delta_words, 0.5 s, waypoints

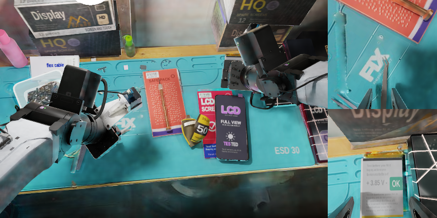R 230 625 330, 1 86 51, 100 0 -4, 79. L -86 615 170, 30 93 22, 60 -1 -80, 28. Camera 653, 5 94 35, 100 -5 0

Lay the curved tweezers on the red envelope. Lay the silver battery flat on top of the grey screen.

R down 14 near 2 tipnear 1 tipright 1 close 1 L left 3 up 7 near 9 tipaway 1 cw 5 tipright 2 open 1
